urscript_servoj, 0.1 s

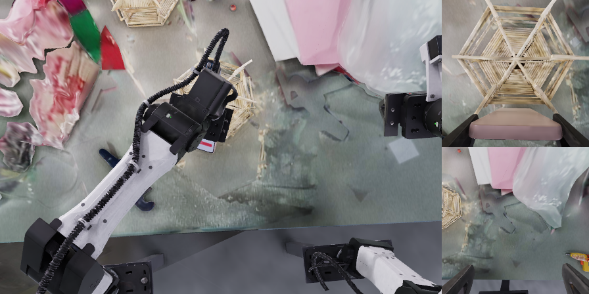R joints -13 76 99 -83 -5 -12, 274 -329 327, 49 -3 -87, -1 -100 3, 94. L joints -40 102 86 -50 -9 -17, 340 26 156, 39 -14 -91, -37 -93 -2, 79. Camera 97 9 948, 21 -2 -98, -9 -100 0
servoj([-0.2272, 1.3282, 1.7214, -1.4526, -0.0865, -0.2044]) # right
rq_move(1) # right
servoj([-0.7013, 1.7881, 1.5045, -0.8808, -0.1499, -0.2919]) # left
rq_move(41) # left

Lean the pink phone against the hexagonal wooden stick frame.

servoj([-0.6978, 1.8009, 1.4858, -0.8122, -0.1479, -0.2891]) # left
rq_move(153) # left
